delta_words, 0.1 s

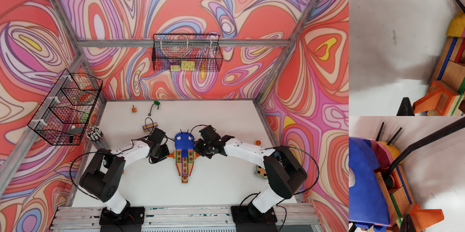R 128 829 420, -37 88 31, 81 46 -35, 0. L -47 854 397, 36 91 20, 87 -40 28, 0. Camera 891, 0 78 63, 100 0 0

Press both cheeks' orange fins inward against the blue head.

R right 28 down 23 near 11 tipnear 4 cw 2 tipright 6 L left 21 down 2 away 3 ccw 2 tipleft 3
